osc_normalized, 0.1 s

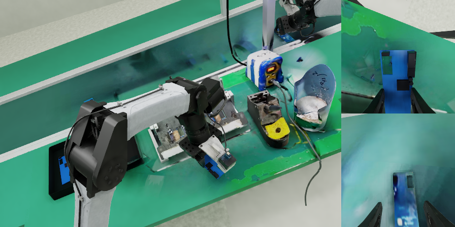R 670 -476 25, 73 3 -69, -4 -100 -9, 61. L 207 49 51, -12 -3 -99, -33 94 1, 38. Camera -216 128 710, 70 -4 -72, -28 -93 -23

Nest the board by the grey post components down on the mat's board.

[0.002, 0.007, -0.013, 0.001, 0.004, 0.002, -0.27, 0.001, -0.003, -0.017, 0.000, 0.000, 0.000, 0.43]
